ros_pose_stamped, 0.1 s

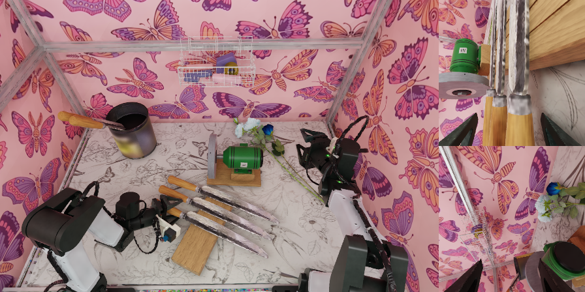R 415 -320 257, 93 29 -22, -24 1 -97, 62. L 276 94 48, 44 -82 -37, -40 19 -90, 72. Camera -119 -51 882, 63 0 -77, -1 -100 -1
right_pose: {position: {x: 0.4149, y: -0.3196, z: 0.2573}, orientation: {x: -0.610, y: 0.488, z: -0.347, w: 0.519}}
right_gripper: {position: 0.0615}
left_pose: {position: {x: 0.2759, y: 0.0942, z: 0.0482}, orientation: {x: -0.305, y: 0.768, z: -0.560, w: 0.061}}
left_gripper: {position: 0.0719}

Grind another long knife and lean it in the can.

right_pose: {position: {x: 0.4147, y: -0.3197, z: 0.2571}, orientation: {x: -0.610, y: 0.488, z: -0.347, w: 0.518}}
left_pose: {position: {x: 0.2749, y: 0.0947, z: 0.0452}, orientation: {x: -0.305, y: 0.768, z: -0.560, w: 0.061}}
left_gripper: {position: 0.0485}
